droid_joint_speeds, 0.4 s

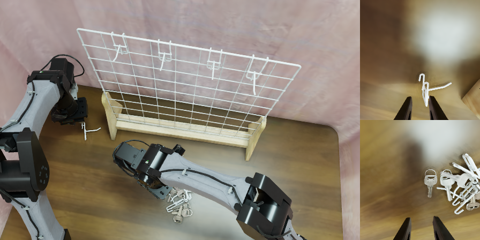R joints 63 120 100 -65 0 100, 189 62 76, 2 5 -100, -61 -79 -5, 31. L joints 1 120 95 -64 1 -9, 400 322 59, 0 0 -100, 18 -98 0, 24. Camera 16 2 947, 40 -1 -92, -1 -100 1

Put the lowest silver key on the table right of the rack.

[0.00, 0.01, 0.01, -0.01, 0.00, 0.00, 0.72, 0.00, 0.00, 0.01, 0.00, 0.00, 0.00, 0.72]
